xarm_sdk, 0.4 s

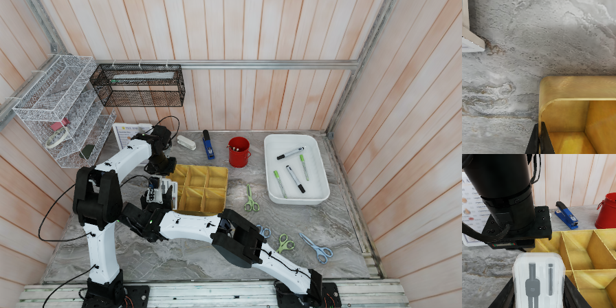R 326 180 143, 97 -8 -25, -10 -99 -7, 46. L 439 200 73, 19 -3 -98, -9 -100 1, 3. Camera -124 -59 878, 64 -1 -77, -1 -100 0
right.set_servo_cartesian([325.7, 179.6, 143.1, -164.0, -74.9, -20.9])
right.set_gripper_position(415)
left.set_servo_cartesian([438.9, 199.5, 73.5, 179.4, -11.0, -5.3])
left.set_gripper_position(25)

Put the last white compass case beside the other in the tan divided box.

right.set_servo_cartesian([323.8, 173.1, 111.0, -171.5, -75.8, -14.8])
right.set_gripper_position(287)
left.set_servo_cartesian([432.8, 197.4, 69.5, 180.3, -9.9, -5.8])
left.set_gripper_position(0)
